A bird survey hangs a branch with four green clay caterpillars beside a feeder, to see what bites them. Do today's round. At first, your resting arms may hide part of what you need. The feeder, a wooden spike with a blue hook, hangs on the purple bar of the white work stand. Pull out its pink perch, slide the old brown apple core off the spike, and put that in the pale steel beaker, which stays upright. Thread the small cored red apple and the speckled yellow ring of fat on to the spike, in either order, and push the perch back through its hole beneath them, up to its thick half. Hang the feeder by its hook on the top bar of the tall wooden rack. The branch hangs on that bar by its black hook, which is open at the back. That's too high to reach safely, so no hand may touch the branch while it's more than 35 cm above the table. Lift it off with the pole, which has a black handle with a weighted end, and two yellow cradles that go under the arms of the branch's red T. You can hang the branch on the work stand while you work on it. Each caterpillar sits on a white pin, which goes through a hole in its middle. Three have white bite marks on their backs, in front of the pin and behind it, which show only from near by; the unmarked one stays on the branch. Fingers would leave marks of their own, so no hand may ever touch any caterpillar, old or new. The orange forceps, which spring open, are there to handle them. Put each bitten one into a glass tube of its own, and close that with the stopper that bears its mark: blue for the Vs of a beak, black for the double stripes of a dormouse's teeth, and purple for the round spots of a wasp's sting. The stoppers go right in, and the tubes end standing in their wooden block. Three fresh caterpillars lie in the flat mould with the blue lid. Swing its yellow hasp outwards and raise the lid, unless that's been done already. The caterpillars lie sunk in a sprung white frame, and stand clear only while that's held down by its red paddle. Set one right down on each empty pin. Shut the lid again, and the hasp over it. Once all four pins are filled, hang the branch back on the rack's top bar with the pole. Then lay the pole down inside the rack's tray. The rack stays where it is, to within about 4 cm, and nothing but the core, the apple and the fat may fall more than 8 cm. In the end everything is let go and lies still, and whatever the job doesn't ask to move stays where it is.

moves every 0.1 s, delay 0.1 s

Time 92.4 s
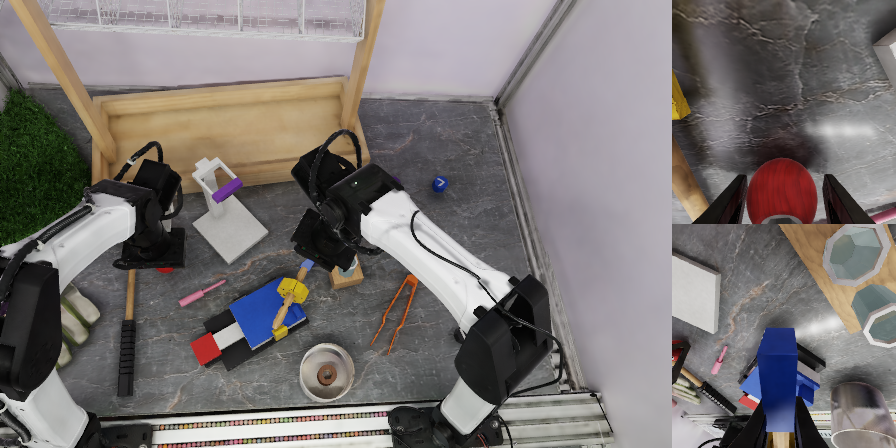C563 R511684323472596495588523458018 L443712331501600500600499506050

L500499499500500500490
L500499500500500500490
L500499500500500500490
L500499500500500500495
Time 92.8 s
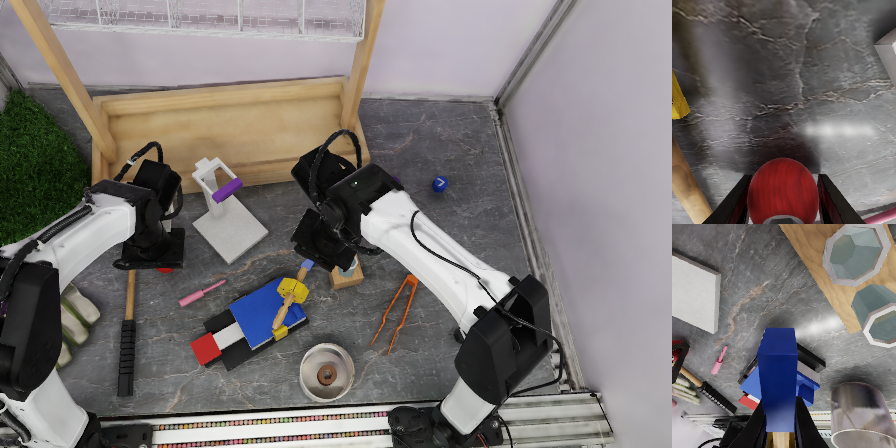C563 R511684323472596495588523458018 L443712331501600500600499506043

L500499500500500500495
L500499500500500500495
L500499500500500500505
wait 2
L500490499
L499480499
L499468498504501499500
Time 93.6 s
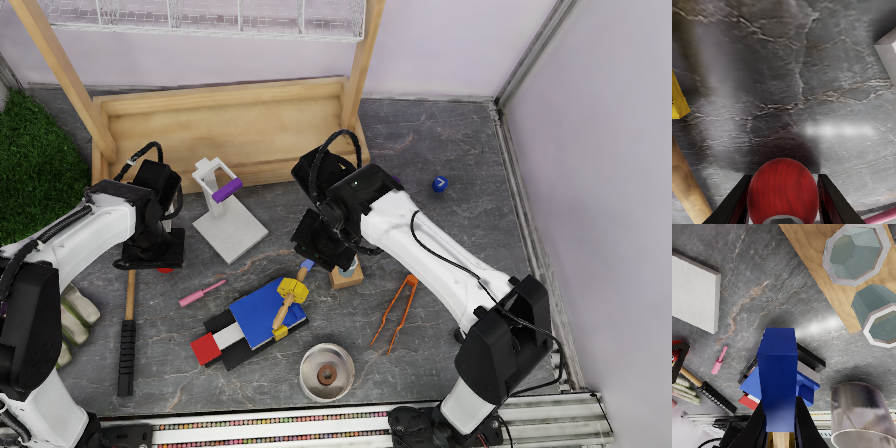C563 R511684323472596495588523458018 L443712331501600500600499506043

L500457500509502499500
L501459500516504497500
L500468497520506496500
L501480492522507496500
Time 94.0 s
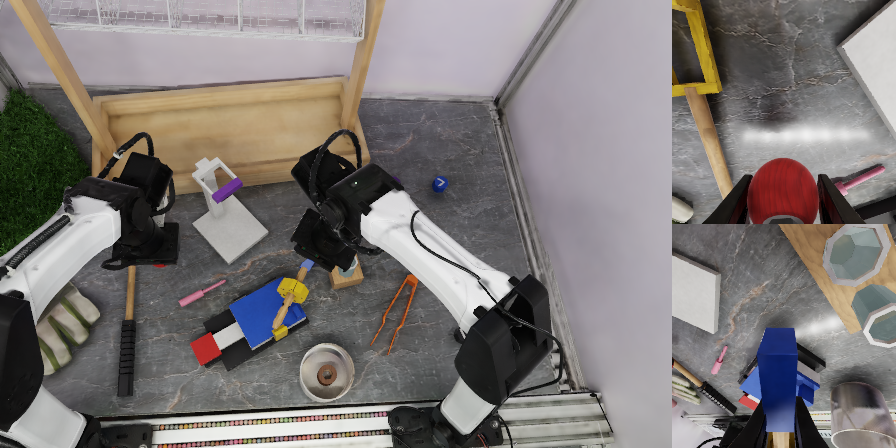C563 R511684323472596495588523458018 L443701330503600509600496504043

L506484494525507496500
L513481498528507495500
L518478500531507494500
L521476499532507494500
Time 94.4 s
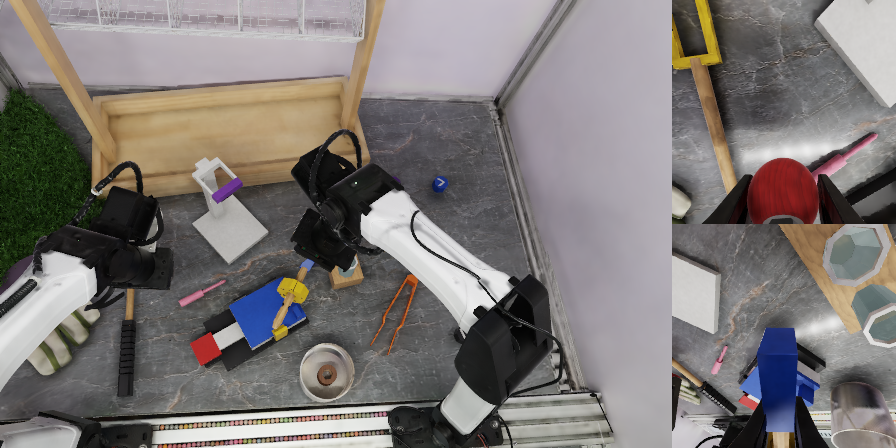C563 R511684323472596495588523458018 L444698321508596527600493496043

L522476497531506494500
L525474496531505493500
L526473494531503492500
L528472491531502492500
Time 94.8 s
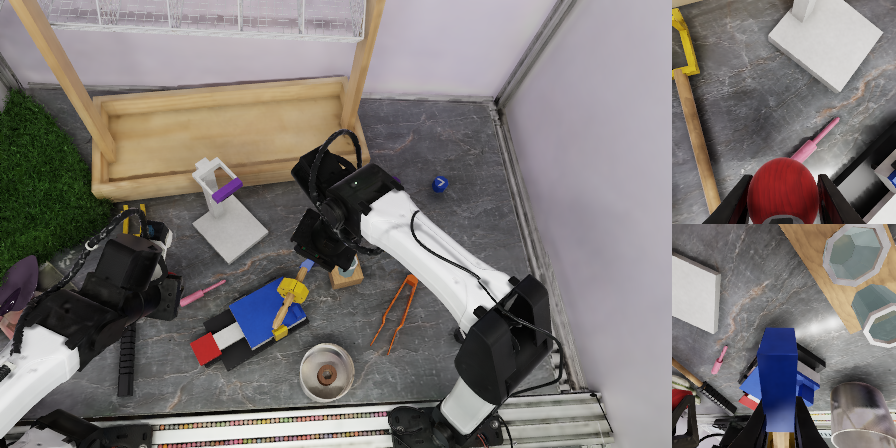C563 R511684323472596495588523458018 L451694314516585550598492483043

L529471489531501491500
L520475497524498492500
L519475497522496492500
L520474495523495491500
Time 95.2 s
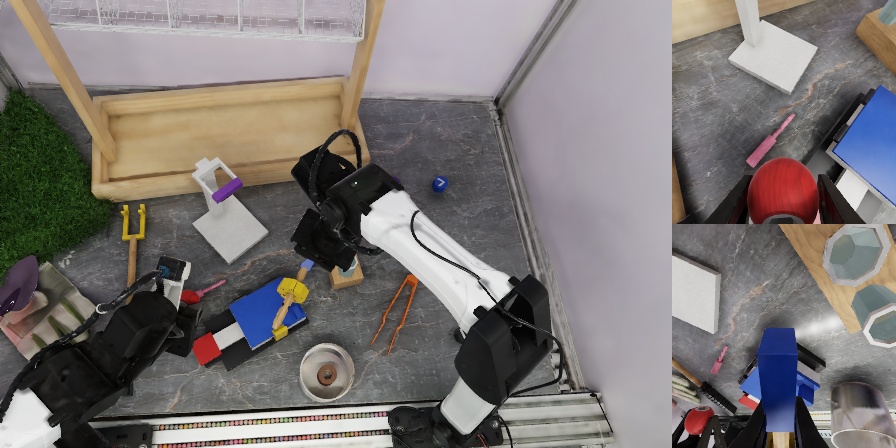C563 R511684323472596495588523458018 L461690307525571566596493471043

L521476491521497492500
L521475489521496490500
L521473490522494489500
L522474488521495489500
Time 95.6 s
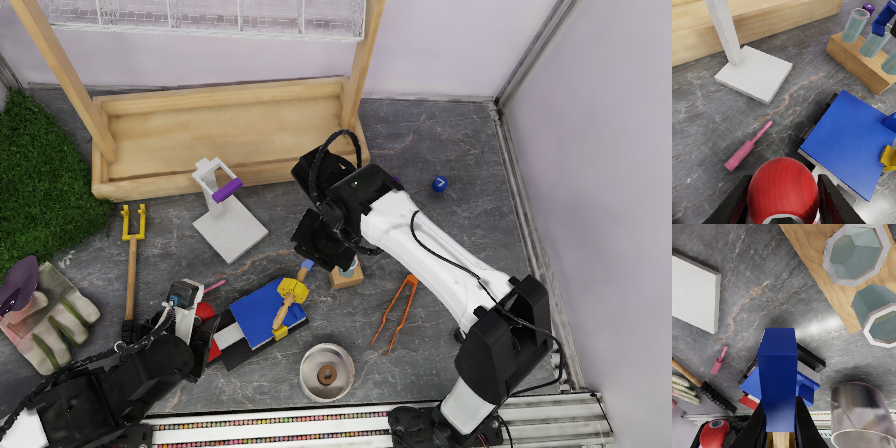C563 R511684323472596495588523458018 L470687299532557576593496464043

L523474486521494489500
L523472486521493488500
L525475483520494488500
L525474482519494487500
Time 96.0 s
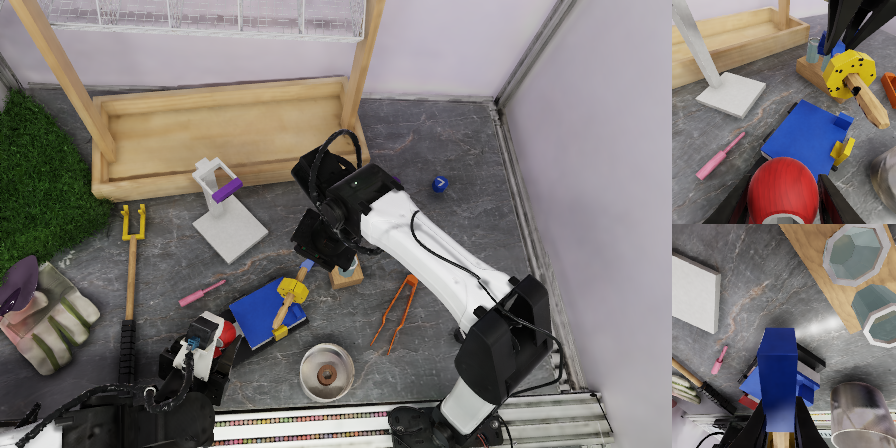C563 R511684323472596495588523458018 L479684291538544582591500458043

L524473483518493487500
L522472484516494486500
L517473490512493486500
L517472498510494485500
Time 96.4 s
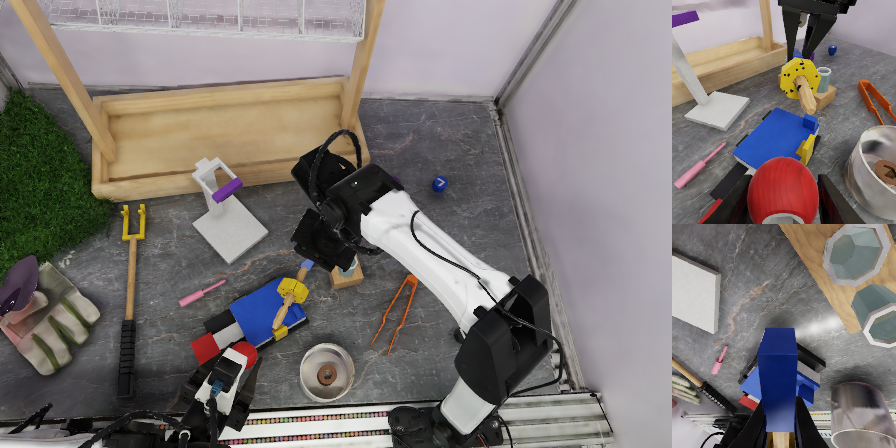C563 R511684323472596495588523458018 L488682283541529587590505456043

L518474503509494487500
L519476503508496488500
L515479503506496490500
L510482505504497491500
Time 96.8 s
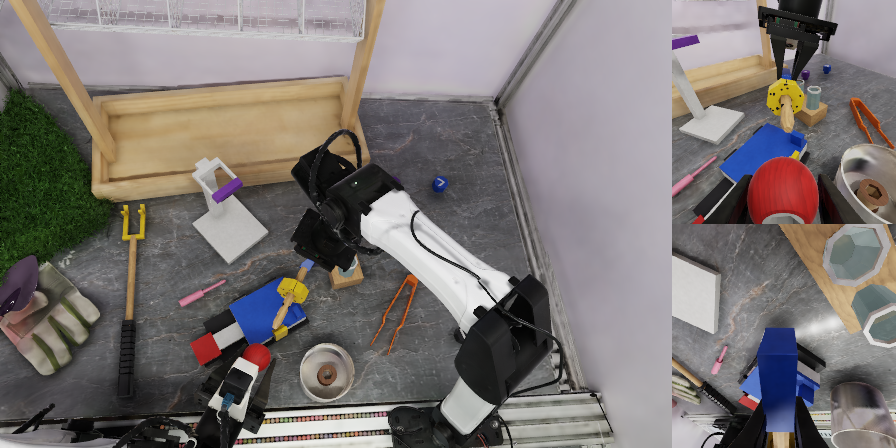C563 R511684323472596495588523458018 L493679283541520589591504458043

L507486508502497492500
L506489510501497494500
L505493510501497495500
L507495509500499496500
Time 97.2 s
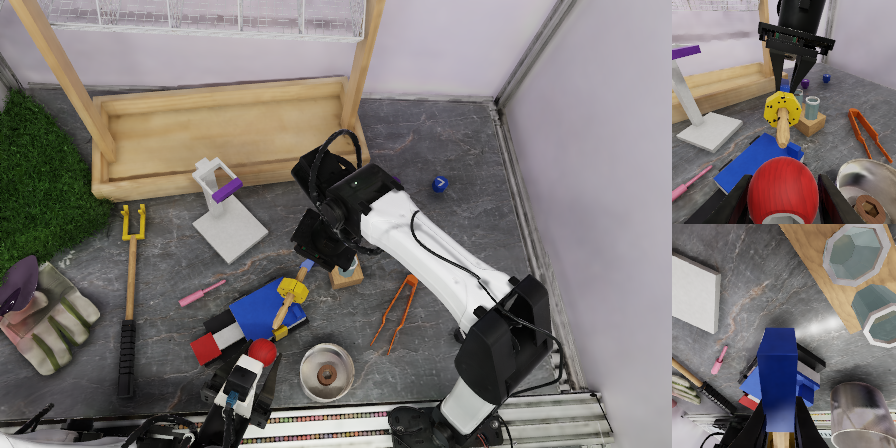C563 R511684323472596495588523458018 L494678286539517590592503460043

L507495506500500496500
L506493504500500495500
L505493502500500495500
L504494501500500496500
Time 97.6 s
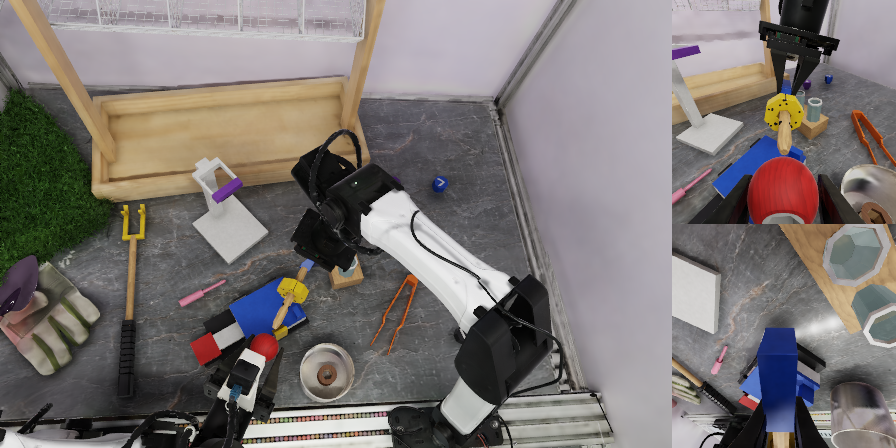C563 R511684323472596495588523458018 L495678287539517590592503460043

L504494502500500496500
L503494502500500496500
L503495501500500497500
L502496500
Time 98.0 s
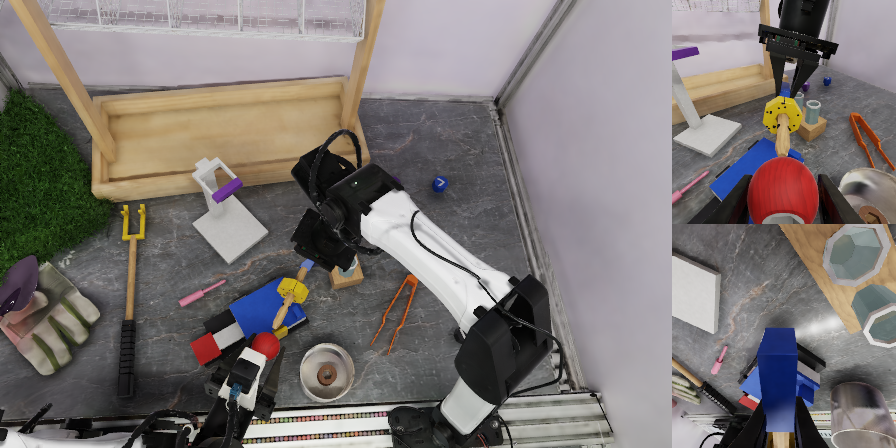C563 R511684323472596495588523458018 L495677287540516590592500460043

L501498500
hold
hold
hold
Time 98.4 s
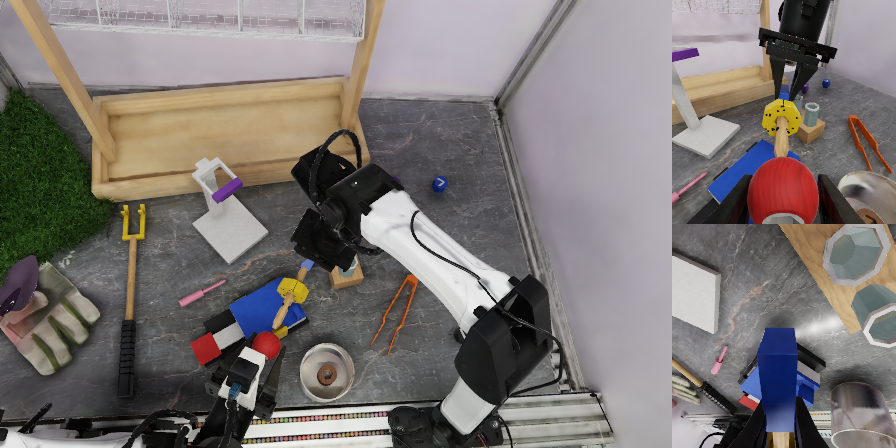C563 R511684323472596495588523458018 L495677287540516590592500460043

hold
L502499501501500498500
L502498503501500497500
L501502504502500498500
L499505504501500500500
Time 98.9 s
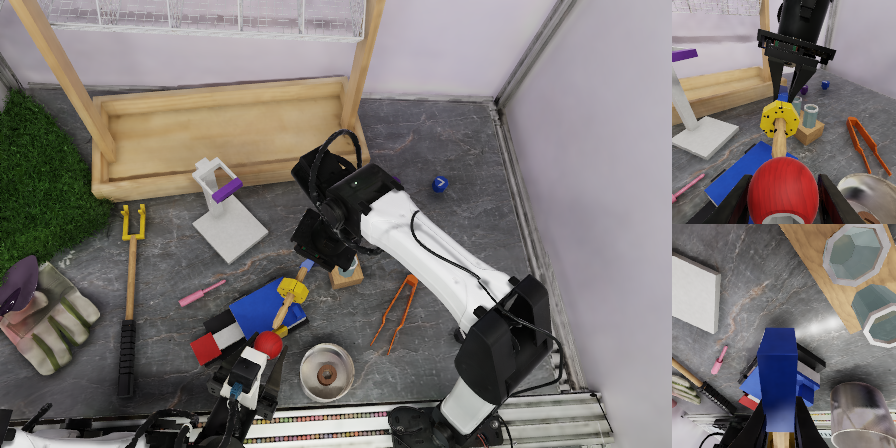C563 R511684323472596495588523458018 L496676288540514591592498460043

L498506502
L497505501
L498504502
L499505504500501500500
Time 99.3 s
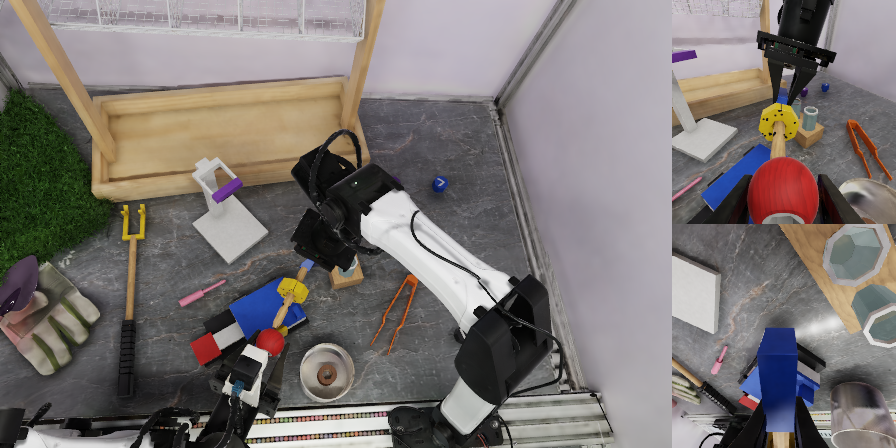C563 R511684323472596495588523458018 L497677289540514591592498460043

L499505506
L500505505
L500505505
L500505504
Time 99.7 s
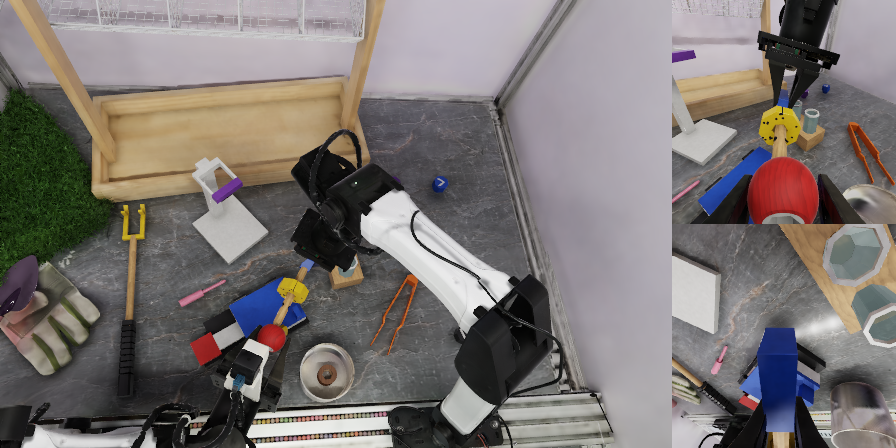C563 R511684323472596495588523458018 L497677290540513591592497460043

L500505505
L500504505
R500500498 L501504506
R500500497 L501504506
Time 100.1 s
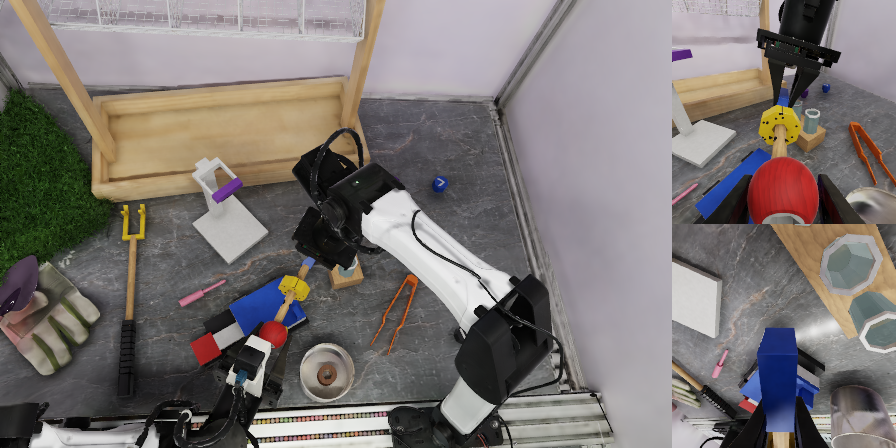C563 R511685324473596497588523458018 L498678292540514591592498460043

R499500496 L504503508
R498500495 L506502510501501500500
R498500493497499501490 L507502512
R496500491496499502490 L509501513
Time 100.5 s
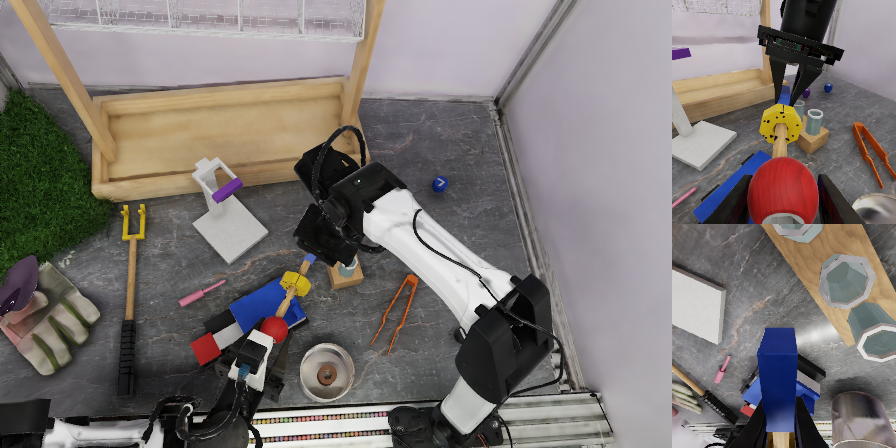C563 R512685327474597501587524458018 L498679295540513591592499460043

R495500488495498502490 L511500516500502499500
R493500485494498503490 L514499518500503499500
R492499482493497503490 L515499521500503498500
R490500477491496504490 L517498522500503498500
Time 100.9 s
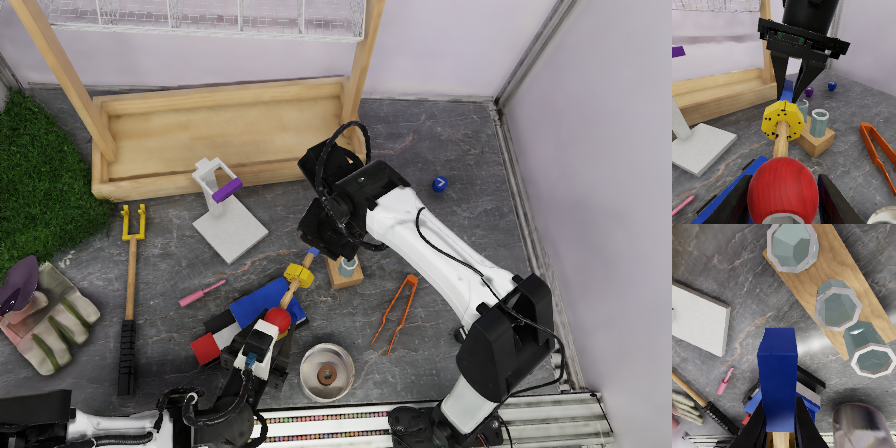C563 R514685331476597507587524456018 L499681299539514591592502461043

R487500472489495505490 L515495516500503496500
R485500467486494506490 L515494515500503496500
R482500462485493507490 L515492515500503495500
R482500461484493507490 L516492517500503495500
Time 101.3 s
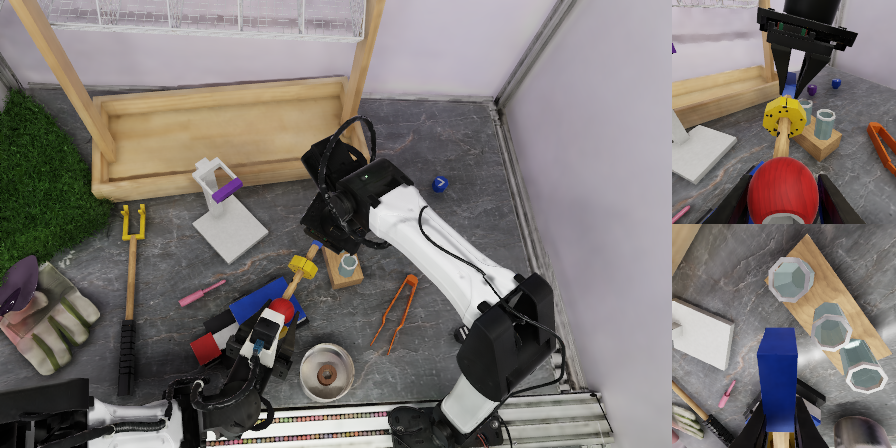C563 R516685335479597512586525456018 L500682303538516591592503461043

R480500458483493508490 L515491514500503495500
R478500455482492508490 L515490513500503494500
R477501453481491508490 L514489513501503494500
R477501452480491509490 L515489515501502494500
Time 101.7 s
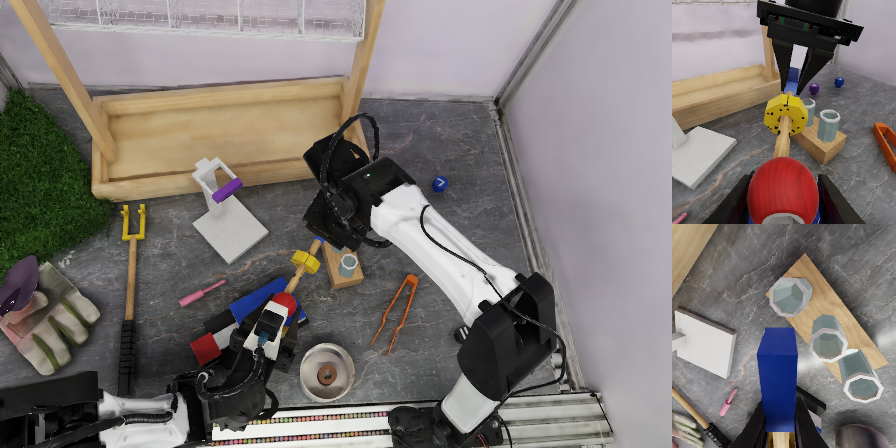C563 R517684337480597516586525455017 L501684305537516591592504462043

R476501450479491509490 L515488516501502493500
R475502448478491510490 L514487514501502493500
R474502446478490510490 L514486512501503492500
R474503444477490510490 L514485509501504492500
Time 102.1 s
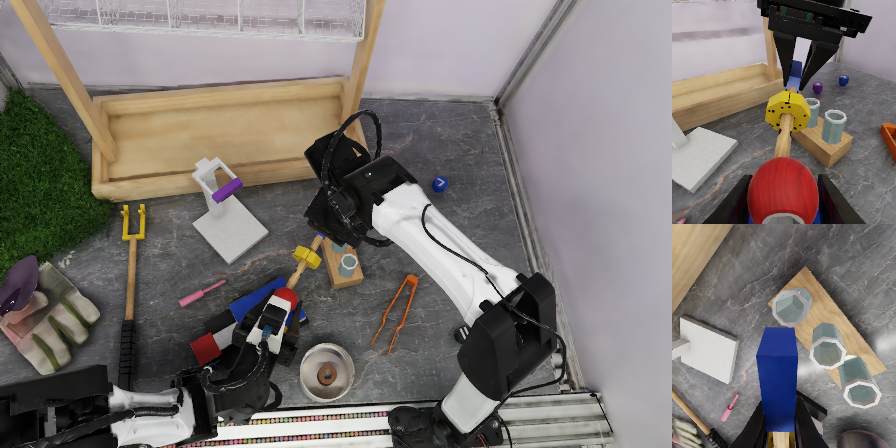C563 R518684339481596518586525455017 L501685308536517592593506463043

R474504444477490510490 L514484508501504492500
R474504444477490510490 L514483508501504491500
R474504444477490510490 L514483508501504491500
R474504443477490510490 L514483508501504491500
R474504443477490510490 L514483507501504491500
R474504443477490510490 L514483507501504491500
R474504443477490510490 L514483507501504491500
R474504443477490509490 L514483507501504491500
R474504443477490509490 L514483507501504491500
R474504443477490509490 L514483507501504491500
R474504443477490510490 L514483507501504491500
R474504443477490510490 L500500500500500500500
R474504443477490510490
R474504443477490509490
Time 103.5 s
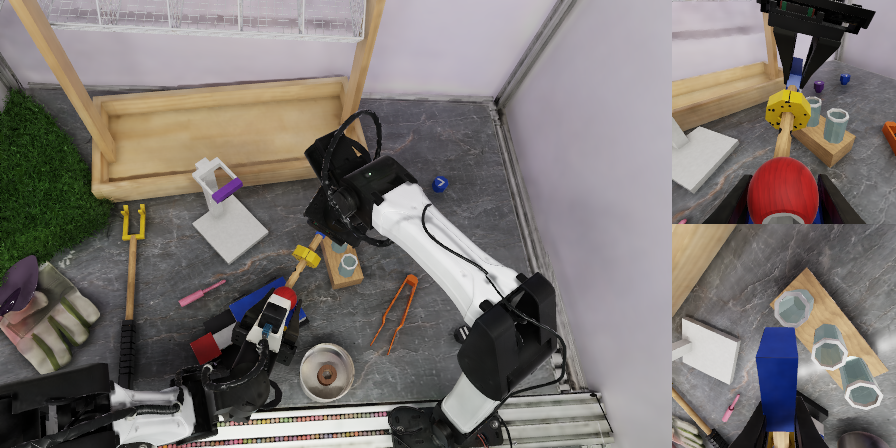C563 R517684339481596519586526455017 L501685308535517592593506463043

R474504444477490510490
R475503445477490510490 L500500502
R475504445477490510490 L500500502
R475504445477490510490 L497497496500500498500
R474503445477490510490 L493495490
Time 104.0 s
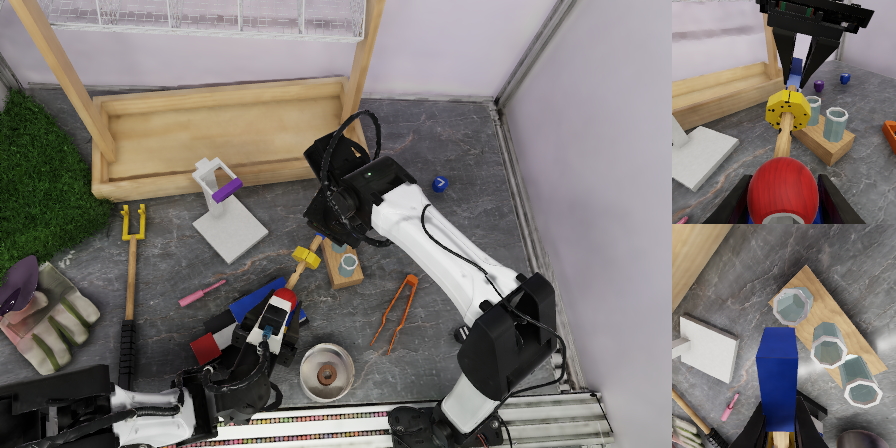C563 R517684338481596518586525455017 L501685308535517592593507463043

R475503446478490510490 L490493484500499497500
R476503450479491510490 L488492482499499497500
R479502455481492508490 L488492482499499496500
R482502461484493507490 L487493482499499496500
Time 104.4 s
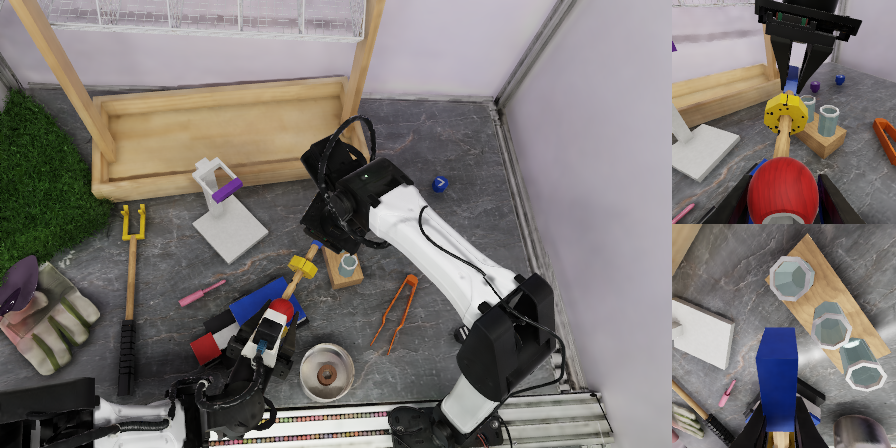C563 R515684333477597509586524456017 L500683301537516592592506462043

R484502467487494506490 L487494482499499497500
R487501474489496505490 L487494482499499497500
R490501480491497505490 L489496489
R493501486493498504490 L489497490
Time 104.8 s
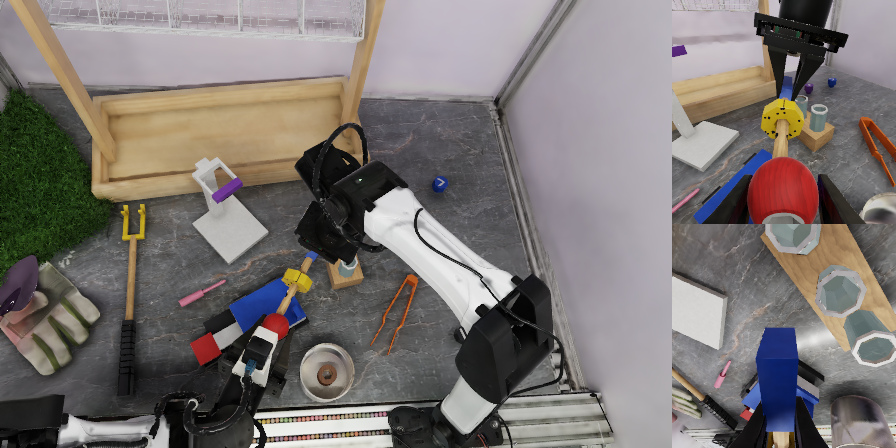C563 R513684327475597501588523458017 L498680295539515591592503460043

R495501492496499503490 L489499491499498499500
R497501494497499502490 L489499490499499499500
R498501498 L490502493
R500500502 L491502495
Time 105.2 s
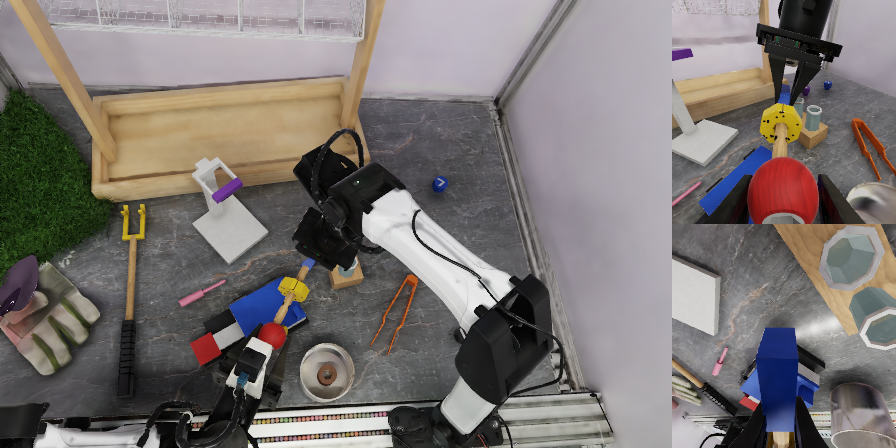C563 R511684323472596494588523458017 L497678291540514591591500460043

R502500505 L492502495499499500500
R503500506503501499490 L492502494
R503500508503501498490 L492502493500500500500
R504500509504501498490 L492502493500501500500
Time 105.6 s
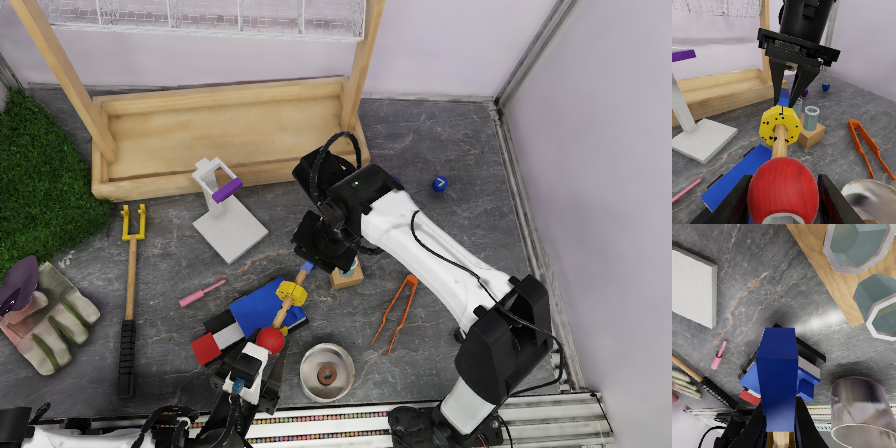C563 R510684321470595492588523458017 L497677289540514591591499460043

R504500511505501498490 L492503495
R505500512505502498490 L493502497
R506500513506502497490 L493502499
R506500513506502497490 L493502499
